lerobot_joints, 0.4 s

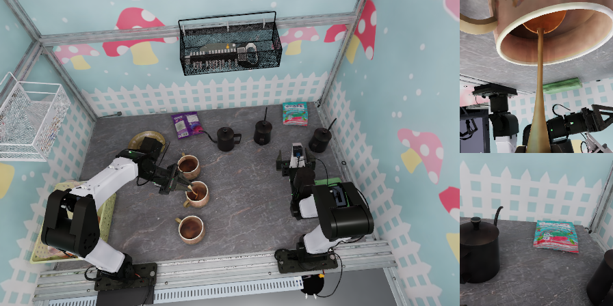R joints 1 88 11 72 8 -8, 363 -318 141, 99 -11 -10, -9 -99 15, 94. L joints -20 94 63 -49 50 -93, 253 80 139, -14 -76 -63, 94 -30 15, 16. Camera -137 -48 933, 55 -3 -84, -8 -100 -2
{"right_j1.pos": 1.3, "right_j2.pos": 88.0, "right_j3.pos": 10.6, "right_j4.pos": 71.9, "right_j5.pos": 7.7, "right_j6.pos": -7.5, "right_grip.pos": 100, "left_j1.pos": -19.8, "left_j2.pos": 93.6, "left_j3.pos": 63.4, "left_j4.pos": -48.7, "left_j5.pos": 49.7, "left_j6.pos": -93.0, "left_grip.pos": 18}

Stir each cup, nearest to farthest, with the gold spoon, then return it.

{"right_j1.pos": 1.3, "right_j2.pos": 88.0, "right_j3.pos": 10.6, "right_j4.pos": 71.9, "right_j5.pos": 7.7, "right_j6.pos": -7.5, "right_grip.pos": 100, "left_j1.pos": -22.5, "left_j2.pos": 96.8, "left_j3.pos": 67.8, "left_j4.pos": -47.5, "left_j5.pos": 48.0, "left_j6.pos": -96.1, "left_grip.pos": 0}
